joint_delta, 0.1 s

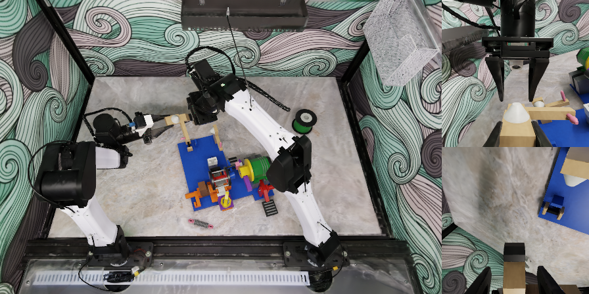R joints 40 136 140 -64 -11 108, 414 86 185, 26 45 -85, -84 -33 -43, 47. L joints 4 107 40 71 73 20, 379 163 198, 34 -94 3, -85 -32 -42, 30. Camera -90 0 890, 48 -1 -88, 0 -100 1

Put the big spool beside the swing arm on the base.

R471499503416548449509 L501495511394502540471
